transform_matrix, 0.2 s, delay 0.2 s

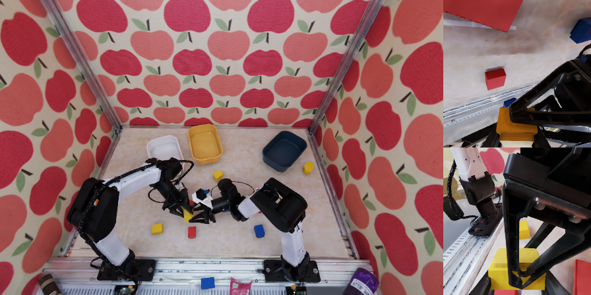R 183 77 89, -28 94 -20, 95 23 -23, 47. L 186 92 99, -42 -53 -74, 31 -85 43, 31. Camera -115 -41 894, 63 0 -78, 0 -100 1
right matrix: 0.173 0.946 -0.275 0.183 0.252 0.228 0.941 0.077 0.952 -0.232 -0.199 0.089; gripper: 0.047
left matrix: 0.854 0.311 -0.417 0.186 0.049 -0.846 -0.531 0.092 -0.518 0.433 -0.738 0.099; gripper: 0.031

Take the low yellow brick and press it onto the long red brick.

right matrix: 0.172 0.946 -0.276 0.183 0.251 0.228 0.941 0.077 0.953 -0.231 -0.198 0.089; gripper: 0.071
left matrix: 0.849 0.315 -0.424 0.185 0.049 -0.846 -0.530 0.092 -0.526 0.430 -0.734 0.099; gripper: 0.023
